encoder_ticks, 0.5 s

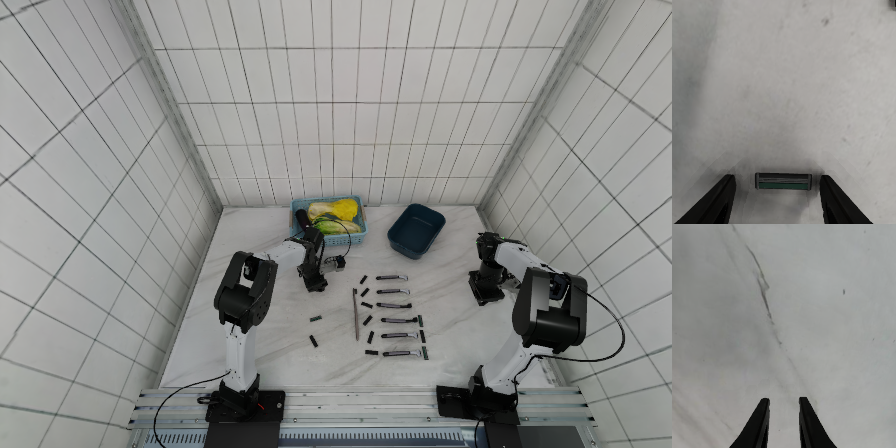R joints -7 103 69 -61 10 75, 280 -397 51, -13 -14 -98, -99 -4 14, 22. L joints -22 117 77 -40 10 50, 369 126 15, 10 -22 -97, -95 -30 -2, 57. Camera -118 61 892, 65 0 -76, 0 -100 -1
1970,3222,2832,1351,2159,2900,22,1800,3378,2924,1594,2160,2615,57

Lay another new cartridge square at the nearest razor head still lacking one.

1970,3222,2832,1351,2159,2900,22,1798,3379,2924,1593,2156,2614,14
